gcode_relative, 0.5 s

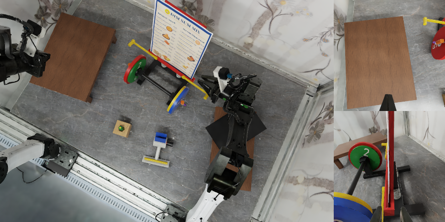R 518 -105 122, 12 97 -19, 96 -16 -22, 24. L 298 369 294, 57 1 -82, 2 -100 0, 0. Camera 203 -118 1022, 16 9 -98, 46 -89 -1

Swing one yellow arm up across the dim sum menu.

T1 G91 G1 X-0.1 Y-0.4 Z-0.1 A0.0 B-0.2 C-0.1 S24.2
